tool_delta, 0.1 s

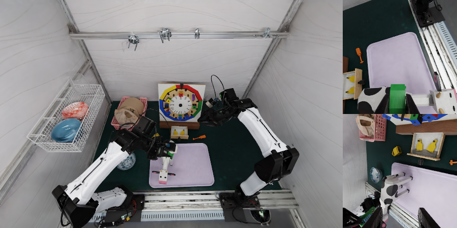R 169 608 454, -68 71 16, 73 68 8, 46. L -13 620 277, 71 70 0, -19 19 -96, 17. Camera 881, 0 77 64, 100 0 0

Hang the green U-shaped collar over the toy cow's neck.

R500498498500501499501 L479527496489513480486
